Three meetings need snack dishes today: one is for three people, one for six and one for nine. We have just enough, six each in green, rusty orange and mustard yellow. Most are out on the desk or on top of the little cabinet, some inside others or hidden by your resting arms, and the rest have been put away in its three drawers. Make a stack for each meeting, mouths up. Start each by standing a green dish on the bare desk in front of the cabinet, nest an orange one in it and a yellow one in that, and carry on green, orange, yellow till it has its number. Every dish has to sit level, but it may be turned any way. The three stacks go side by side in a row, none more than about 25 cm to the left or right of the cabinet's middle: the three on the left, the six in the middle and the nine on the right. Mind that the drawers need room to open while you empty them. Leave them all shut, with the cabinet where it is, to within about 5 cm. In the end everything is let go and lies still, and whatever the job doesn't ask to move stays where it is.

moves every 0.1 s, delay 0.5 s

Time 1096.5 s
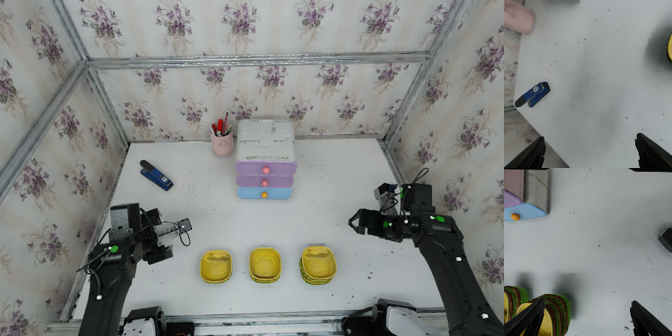C550 R582682350471583547594534498090 L437682345516577562534554423089

hold
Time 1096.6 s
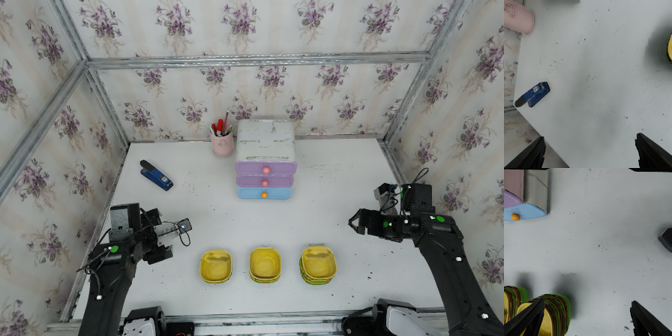C550 R582682350471583547594534498090 L437682345516577562534554423089

done
